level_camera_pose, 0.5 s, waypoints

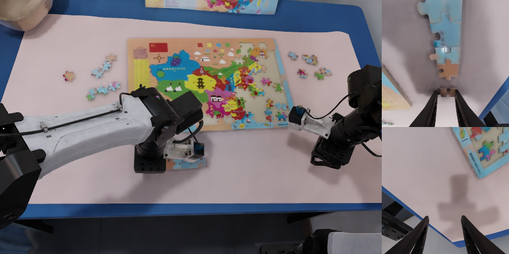R 385 629 241, 0 100 0, 53 0 85, 60. L -15 686 218, -4 100 -1, 4 -1 -100, 32. Camera 700, 11 90 41, 99 -12 0
R596657310500600500553500585060 L496672305496600499504499400032

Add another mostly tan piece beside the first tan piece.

L499671305499600499505499400026
